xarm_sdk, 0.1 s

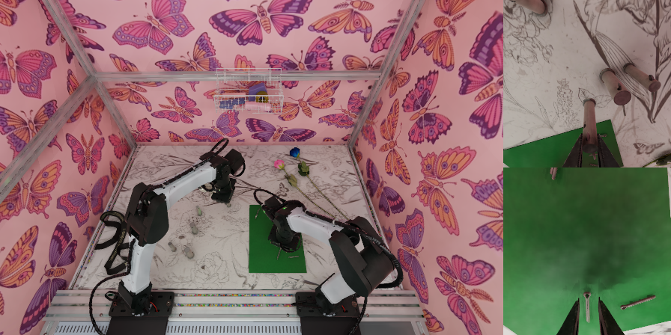R 190 -171 27, -1 0 -100, -40 -92 1, 18. L 349 41 100, 8 -5 -100, 95 -30 9, 13. Camera -126 -62 882, 63 1 -78, 0 -100 -1
right.set_servo_cartesian([190.0, -170.8, 27.4, 179.7, 0.2, -23.6])
right.set_gripper_position(166)
left.set_servo_cartesian([349.0, 40.8, 100.3, 174.6, 1.0, 72.4])
left.set_gripper_position(123)

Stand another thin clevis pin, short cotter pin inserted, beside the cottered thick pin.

right.set_servo_cartesian([190.1, -170.8, 27.6, 179.7, 0.2, -23.6])
right.set_gripper_position(167)
left.set_servo_cartesian([343.7, 50.3, 72.5, 180.1, 0.1, 72.6])
left.set_gripper_position(0)
